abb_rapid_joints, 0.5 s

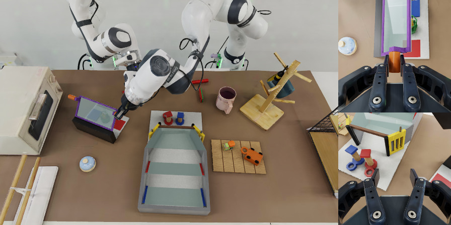R joints 72 -14 -41 -149 -132 158 133, 439 -108 113, 75 29 -59, 35 -93 -1, 61. L joints -56 41 13 -68 -40 123 91, 554 -205 149, -6 -52 -85, -91 38 -17, 20. Camera 1060 -9 886, -58 1 -82, 1 100 1
T_ROB_R: MoveAbsJ [71.7,-14.0,-40.5,-148.6,-132.2,158.5,133.4], vmax, fine, tool0;
T_ROB_R: g_MoveTo 61.0;
T_ROB_L: MoveAbsJ [-55.8,40.9,13.1,-68.3,-40.2,122.8,91.3], vmax, fine, tool0;
T_ROB_L: g_MoveTo 20.5;

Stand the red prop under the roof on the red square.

T_ROB_R: MoveAbsJ [78.2,-3.0,-37.1,-141.0,-117.1,154.4,133.4], vmax, fine, tool0;
T_ROB_R: g_MoveTo 46.2;
T_ROB_L: g_MoveTo 0.0;
